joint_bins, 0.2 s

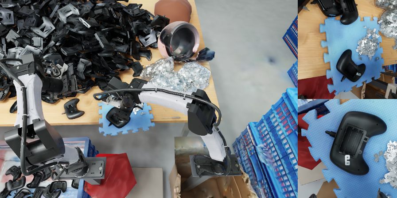R joints 62 123 110 -59 -1 -8, 227 126 123, 12 30 -95, 94 -34 2, 60. L joints 22 79 79 -75 35 10, 285 319 239, 40 -46 -79, 0 -86 50, 84. Camera -192 21 886, 55 -2 -84, -2 -100 1

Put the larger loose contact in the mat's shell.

128 128 127 128 128 128 166 128 128 128 128 128 128 233
